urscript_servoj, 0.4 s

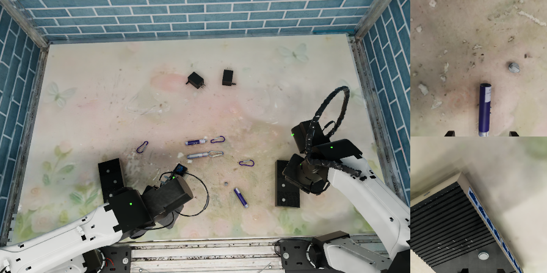R joints 12 76 44 -57 0 48, 195 -261 55, 0 1 -100, -58 -82 0, 20. L joints -61 76 46 -47 -8 -28, 142 95 71, 22 -13 -97, -53 -85 -1, 39. Camera 52 -13 828, 35 0 -94, -3 -100 -2
servoj([0.2164, 1.3299, 0.7728, -1.0008, 0.0012, 0.8315]) # right
rq_move(201) # right
servoj([-1.0562, 1.3298, 0.7996, -0.8170, -0.1344, -0.4895]) # left
rq_move(151) # left

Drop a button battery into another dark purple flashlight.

servoj([0.2206, 1.3510, 0.7327, -0.9371, 0.0007, 0.8348]) # right
rq_move(198) # right
servoj([-1.0625, 1.3474, 0.7370, -0.7321, -0.1299, -0.4727]) # left
rq_move(150) # left
